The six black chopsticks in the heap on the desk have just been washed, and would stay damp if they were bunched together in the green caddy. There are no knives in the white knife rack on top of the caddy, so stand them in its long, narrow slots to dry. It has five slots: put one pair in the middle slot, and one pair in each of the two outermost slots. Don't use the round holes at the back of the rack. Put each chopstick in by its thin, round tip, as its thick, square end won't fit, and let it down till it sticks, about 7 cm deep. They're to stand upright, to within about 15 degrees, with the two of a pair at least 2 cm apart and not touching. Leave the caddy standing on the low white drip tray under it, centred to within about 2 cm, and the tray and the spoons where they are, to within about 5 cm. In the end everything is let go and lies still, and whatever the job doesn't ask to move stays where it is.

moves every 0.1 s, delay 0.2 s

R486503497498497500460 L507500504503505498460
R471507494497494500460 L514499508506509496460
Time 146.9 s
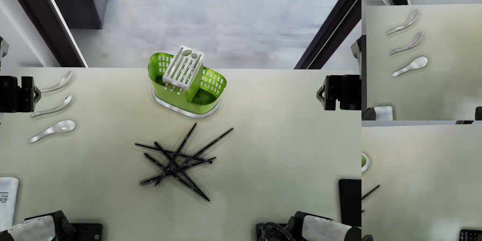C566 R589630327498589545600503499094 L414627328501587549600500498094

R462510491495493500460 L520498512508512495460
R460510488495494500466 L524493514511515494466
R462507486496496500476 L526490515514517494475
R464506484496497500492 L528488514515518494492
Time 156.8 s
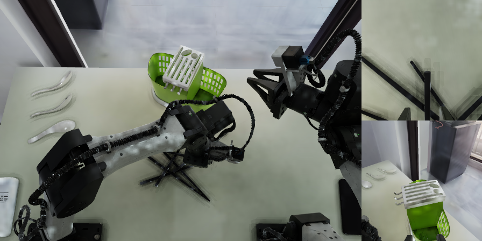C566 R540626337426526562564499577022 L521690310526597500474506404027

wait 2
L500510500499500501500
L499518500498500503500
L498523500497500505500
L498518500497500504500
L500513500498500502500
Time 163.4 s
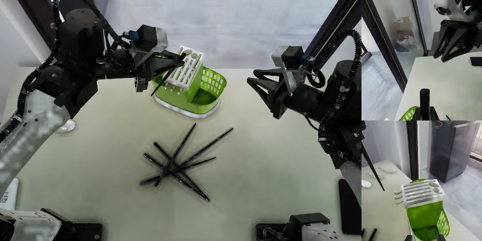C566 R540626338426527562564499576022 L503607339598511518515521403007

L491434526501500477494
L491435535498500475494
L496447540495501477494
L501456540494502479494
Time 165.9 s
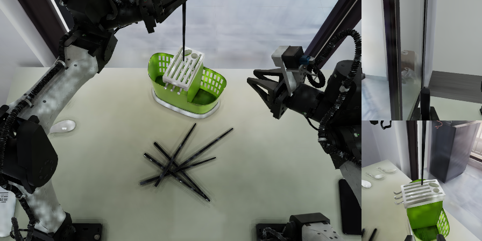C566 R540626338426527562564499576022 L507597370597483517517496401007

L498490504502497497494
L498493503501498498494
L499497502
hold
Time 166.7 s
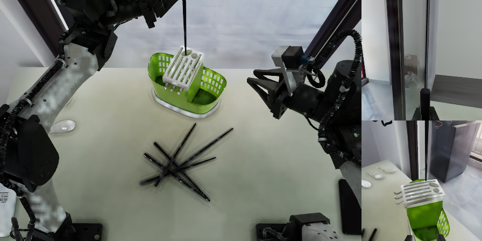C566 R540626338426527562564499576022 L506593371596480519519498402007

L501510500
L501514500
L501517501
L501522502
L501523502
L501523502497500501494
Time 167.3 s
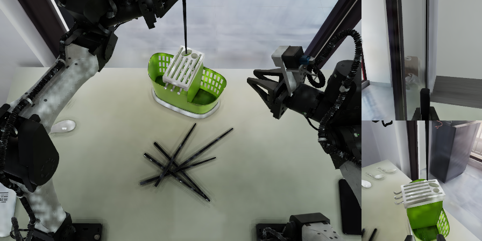C566 R540626338426527562564499576022 L506594370596478519519500402007

L501521501497500501494
L501517501
L501515501
L501513501
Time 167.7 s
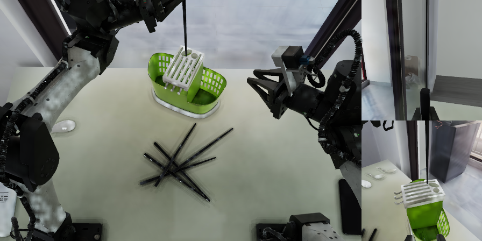C566 R540626338426527562564499576022 L506597371596478519519500402007

L501514502497500501494
L500514502497500501494
L500515502496500502494
L501512502497500501494
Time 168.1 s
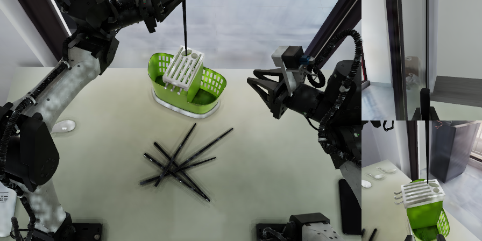C566 R540626338426527562564499576022 L506597371596478519519501402007

L501507501
L500504500
L500502500
hold
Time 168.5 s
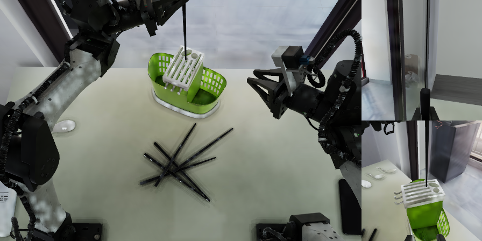C566 R540626338426527562564499576022 L506600371596479519519498402007

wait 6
L500500497500502501494
L501501494501504502494
L502501494501504502494
L502501494501504502494
L502500494500504502494
L502500494500504502494
L502500494500504502494
L501500495500503501494
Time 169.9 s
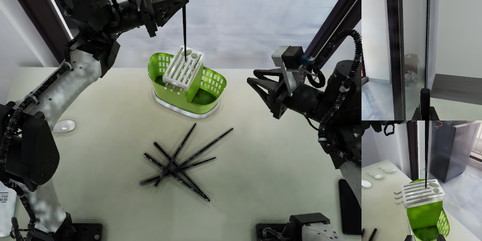C566 R540626338426527562564499576022 L507600371596480519519498402007

L501500497
L500499498
hold
hold
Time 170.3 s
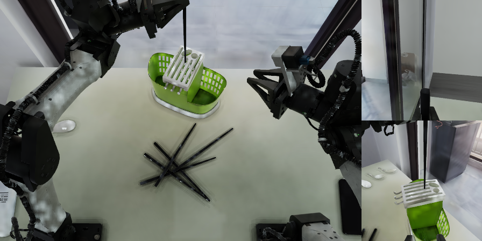C566 R540626338426527562564499576022 L507601369597481516516499401007

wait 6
L500498500
L500501500
L500504501
L500507501
L500510501
L500512501
L500515501
L500516501
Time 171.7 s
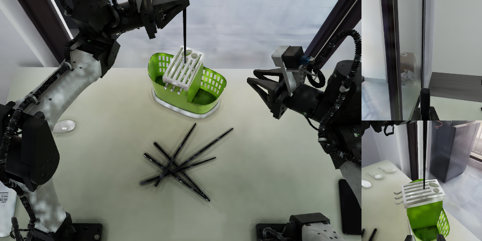C566 R540626338426527562564499576022 L507601369597481516516498401007

L500517501
L500514501
L500512501
L500510501
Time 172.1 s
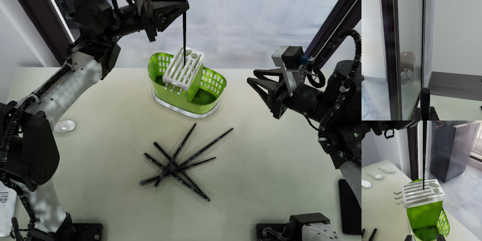C566 R540626338426527562564499576022 L507604369597481516516498401007

L500510501
L500510502
L500510502
L500508502
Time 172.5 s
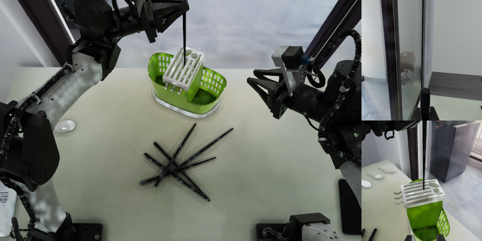C566 R540626338426527562564499576022 L507604369597481516516498401007

L501506502
L501504501
hold
hold
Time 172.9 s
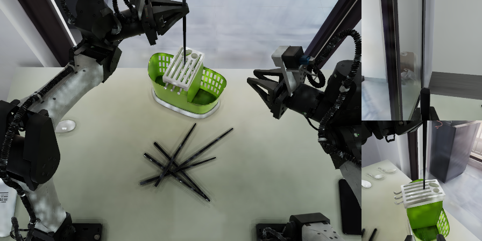C566 R540626338426527562564499576022 L507606369597481516516499401007

hold
hold
R492509498501495495507 L502508501500499502494
R484518495503490489507 L505517500501499503494
R477526492504486483500 L506525500501499504494
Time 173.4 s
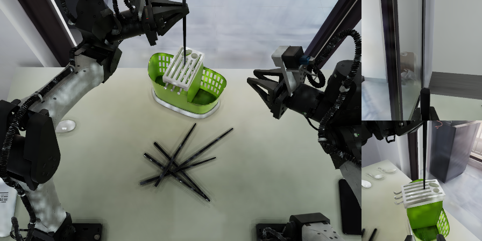C566 R540627338426527562564499577024 L507607369597481516516499401007

R473534491502483480500 L507528500501499504494
R474536491502483479500 L506528500502499502494
R476533492504484478500 L504527500
R477530492505483478500 L503522499503500500494
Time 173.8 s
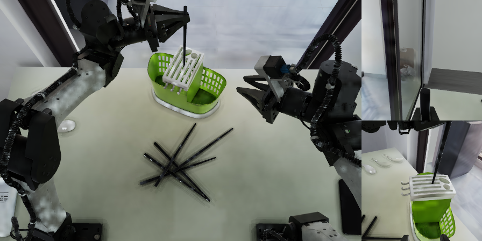C566 R534635335423536552551487585028 L508615369597484516516497401007

R478530492506483478500 L503517498504500500494
R480531492505483477500 L503519500
R481533491505483477500 L503522501
R481532491504483477500 L504522502
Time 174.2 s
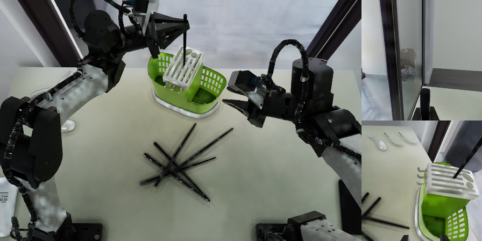C566 R527643333423549542533474591028 L507618368597482516516501401007

R482533490504483477500 L504522503497500503494
R483533490504483477500 L504517504496500503494
R485534489504482477500 L505512504496500503494
R486534490504482477500 L505510504496500503515
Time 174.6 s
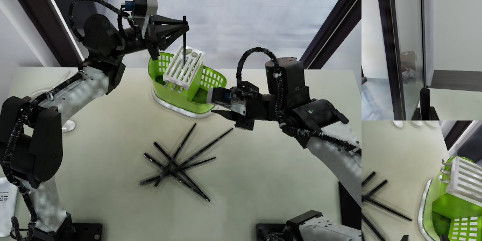C566 R521651330428562532511465593028 L507618367597481515516503401007

R486534490504482477500 L505508504496500503515
R486533489504482477500 L501508503496500503512
R487533488504482477500 L496504501497500503500
R489533488503482477500 L483500498
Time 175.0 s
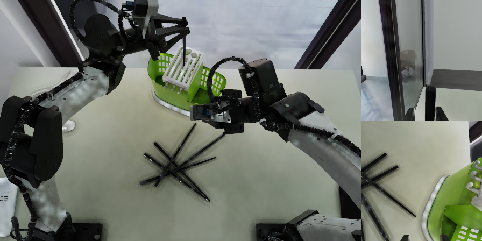C566 R516660328437574524487460591028 L507619368597482516516501401020

R490534488503482476500 L471498494
R490534489503482476500 L462498489498499506500
R491534488503482476500 L458490483500497510500
R492534488503482476500 L459484476501497512500
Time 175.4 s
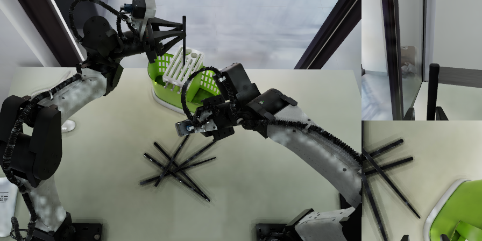C566 R511669326448584518464460584028 L502625369597486518518496402020

R494535487503482475500 L464485472501498514500
R494535487503482475500 L465496471499498515500
R495535486503482475500 L466507473496498515500
R496534487503482475500 L465513471494498515500
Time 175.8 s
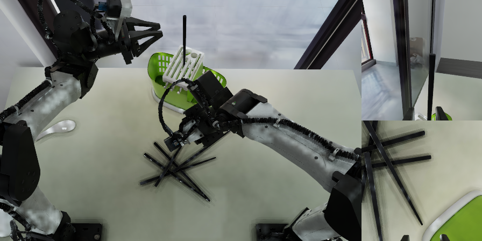C566 R506677324462591515443465574028 L489619366596496526526500403020

R497534487503482474500 L466512469494498514500
R498532487502483475500 L468508467495499513500
R500530487502485476500 L472506467496500511500
R504526488501487479500 L478505469496501509500
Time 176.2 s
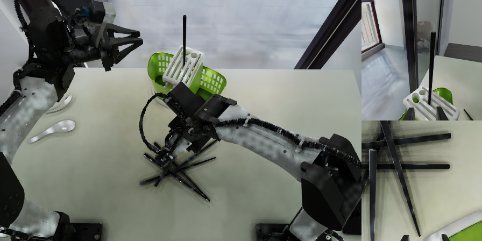C566 R501685322477596515426473561028 L477623361594510533533499406020

R507519490500491483500 L487502474497502506500
R509513492499494487500 L490500475498503505500
R510509493498496489500 L490497477499503504500
R509509492497497490500 L489494478500502504500
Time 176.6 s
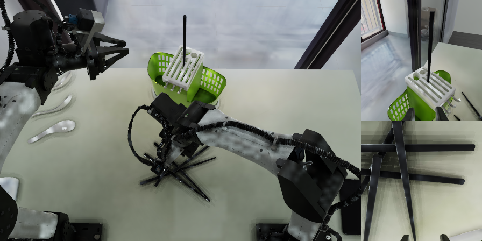C566 R500690321486598517418479554028 L472626357592519535536498407020

R508509491497497491500 L490490479501502503500
R508510491496497491500 L492488480502502503500
R508509491496497492500 L492486481502502502500
R507506493497498494500 L492486482502501502500
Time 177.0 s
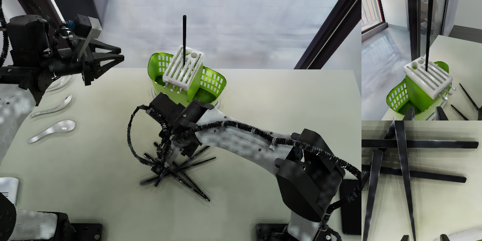C566 R500690321489598517417481553028 L468629355591524535537497407020

R505502495498499496500 L493484483503501502500
R503500497 L496483484503502501500
L498483486504502501500
L499483488504502500500
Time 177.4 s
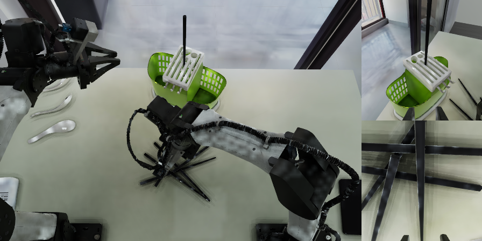C566 R502692319493599514415487552028 L466630353590526536538496407020

L499481489504502500500
L499481489504502500500
L499481489504502500500
L500481491504502500500
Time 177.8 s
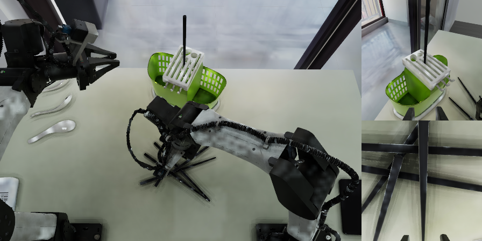C566 R502692319494599513415488552028 L466630353590527535538496407020

L500485493504502499500
L501493496
L501499497
L502502498
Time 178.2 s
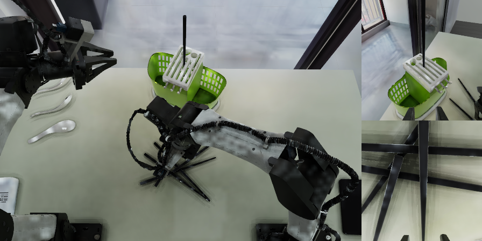C566 R502692319494599513415488552028 L465625351590526536537501407020

L501502499
L501502500
L501502500
L500503501
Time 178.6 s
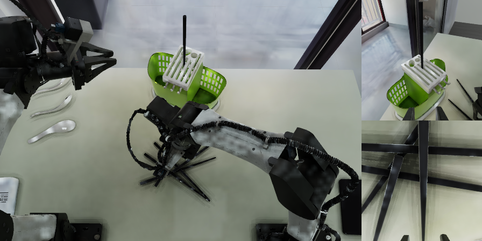C566 R502692319494599513415488552028 L466625350590525535536500407020

L500503501
L500503501
L500503501
L500503501
R497510500499500499500 L500503501
R495518499498499497500 L500503501
R494523499497499496500 L500503501
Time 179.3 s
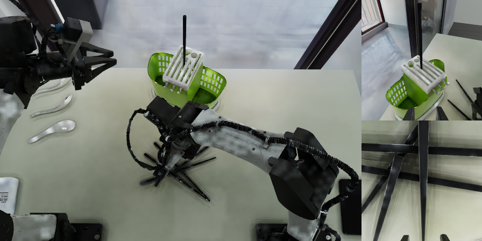C566 R502692319494599513415488552028 L466624350590525535536500407020

R493516499498499497500 L500503501
R493510501 L500503501
R494507501500500500500 L500503501
R496508501500500499500 L500502501
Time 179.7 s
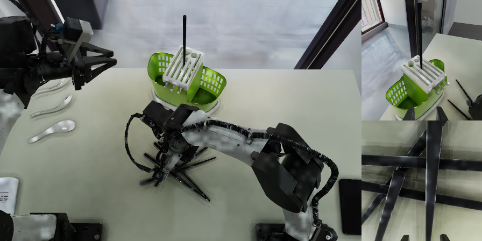C566 R501699318500600509414495551028 L466625350590525535536500407020

R496509501
R496509501499500499500
R496505501
R496505501
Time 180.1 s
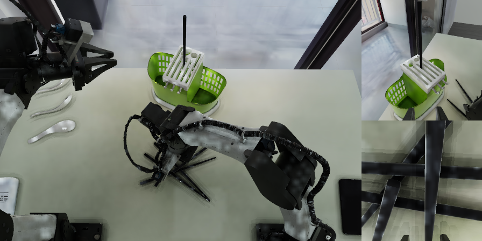C566 R501702318502600508414498551028 L466625350590525535536500407020

R498506500500500499500
R498505501
R498503501
R497500500
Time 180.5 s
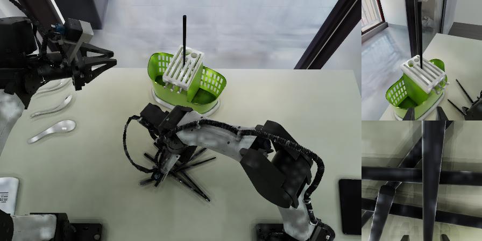C566 R501704318503600507414499551028 L466625350590525535536500407020

R497498500
R497499500
R498499500
R498499500
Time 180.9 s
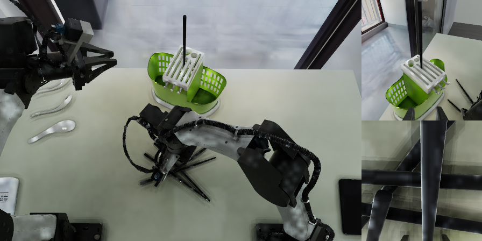C566 R501704318503600507414499551028 L466625350590525535536500407020

hold
hold
R499500500500500501472
R500500500500500501472
R500500500500500501490
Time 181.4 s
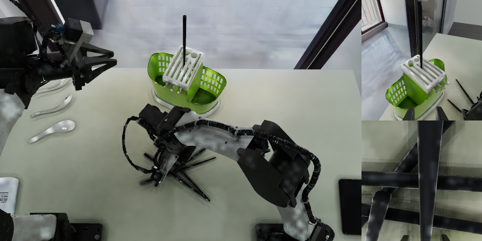C566 R500704318503600507414499551011 L466625350590525535536500407020

R500500500500500500495
R501500500500500500495
R501500500500500500495
hold
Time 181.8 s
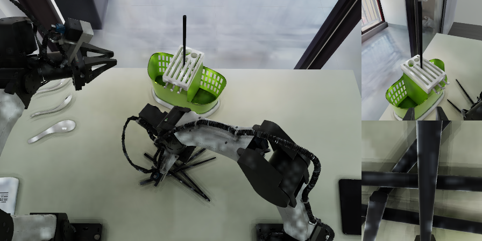C566 R500704319502600508414498551006 L466625350590525535536500407020

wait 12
R501494499500500501495
R501487499501500502495
R493474499502504510495
R484461499503507517495
R479453498502512523495
R475451497500515527495
R480455494496516528495
R483457493494517527495
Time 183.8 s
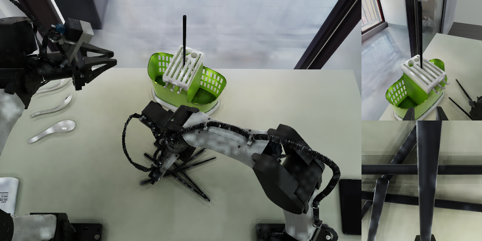C566 R498695318489599512419485556006 L466625350590525535536500407020

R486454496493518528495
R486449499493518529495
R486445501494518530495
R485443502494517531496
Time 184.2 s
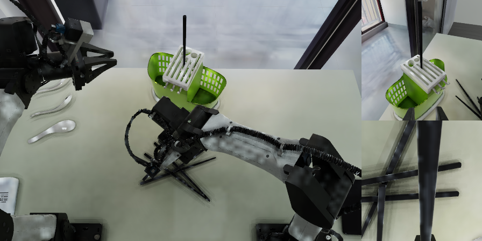C566 R496685315471595510433472569005 L466625350590525535536500407020

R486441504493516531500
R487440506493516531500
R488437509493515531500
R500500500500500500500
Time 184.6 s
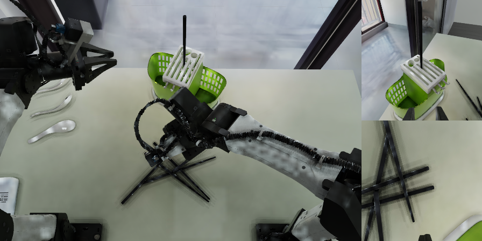C566 R495672316452587513453462580000 L466625350590525535536500407020

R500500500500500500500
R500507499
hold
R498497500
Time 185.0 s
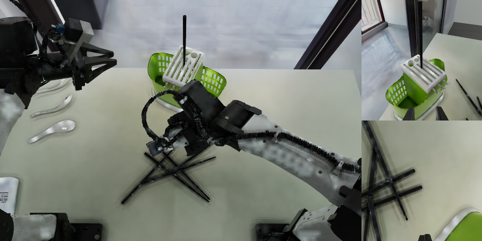C566 R496669317448584515459461582000 L466625350590525535536500407020

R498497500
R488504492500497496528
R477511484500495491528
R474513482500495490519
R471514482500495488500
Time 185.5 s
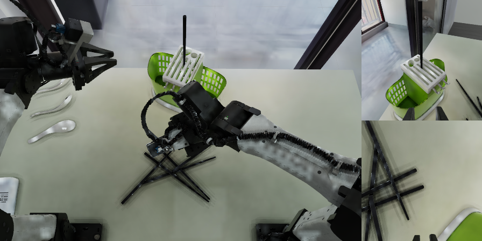C566 R494671315451586513456462581027 L466625350590525535536500407020

R473514484501497487500
R476511487501498488500
R476515482500498487500
R479517480500498485500
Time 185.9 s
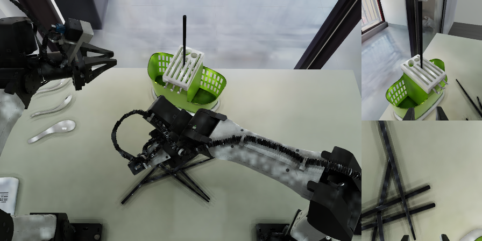C566 R484676308461592510444468576028 L466625350590525535536500407020

R480515483500498487500
R481518479501498486500
R485519480501498486500
R485519480501498486500
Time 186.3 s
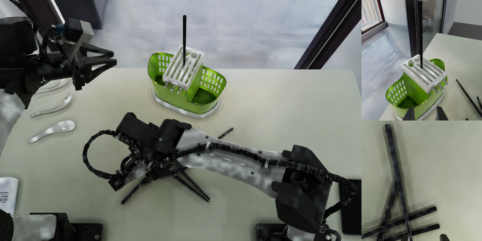C566 R477682302472596508436475573028 L466625350590525535536500407020

R492514486500499489500
R495511489500500490500
R497509491501501491500
R495509490501500492500
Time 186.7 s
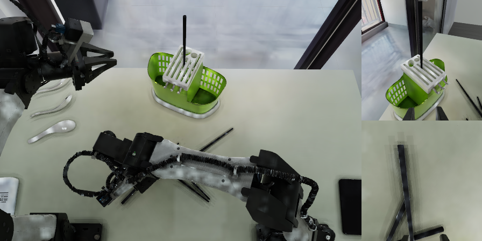C566 R472687296482598507430482569028 L466625350590525535536500407020

R496511488500500492500
R497510490500500493500
R497508493500501494500
R498507493501501494500
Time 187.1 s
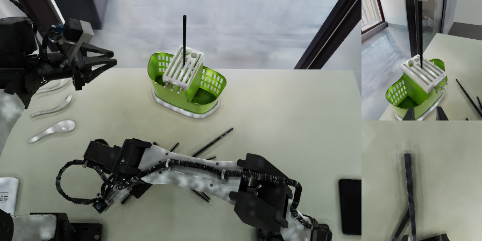C566 R470689293488599508428486568028 L466625350590525535536500407020

R497507493501500494500
R497508492500500494500
R499507494500501495500
R501505496500501496500
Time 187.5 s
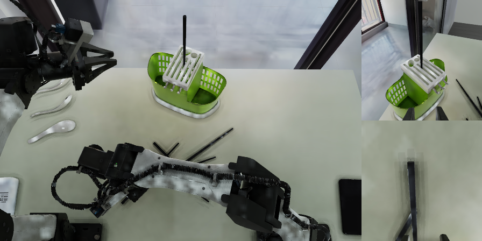C566 R468691291491599508426487567028 L466625350590525535536500407020

R502503498500502497500
R501503498500502497500
R501503498500502497500
R501503498500502497500
